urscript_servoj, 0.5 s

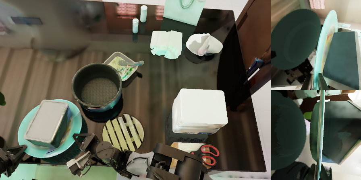R joints 72 130 64 56 9 -86, 203 231 73, 45 87 -21, 15 15 98, 7. L joints 80 100 42 -68 53 37, 152 425 66, 72 -49 -50, 47 -18 86, 12. Camera 7 13 903, 44 0 -90, 3 -100 2
servoj([1.2569, 2.2758, 1.1085, 0.9722, 0.1542, -1.4929]) # right
rq_move(235) # right
servoj([1.3936, 1.7375, 0.7310, -1.1866, 0.9290, 0.6379]) # left
rq_move(221) # left

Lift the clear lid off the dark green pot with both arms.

servoj([1.2662, 2.2739, 1.0575, 1.0008, 0.1919, -1.5547]) # right
rq_move(255) # right
servoj([1.3961, 1.8294, 0.6763, -1.0994, 0.9379, 0.6605]) # left
rq_move(238) # left
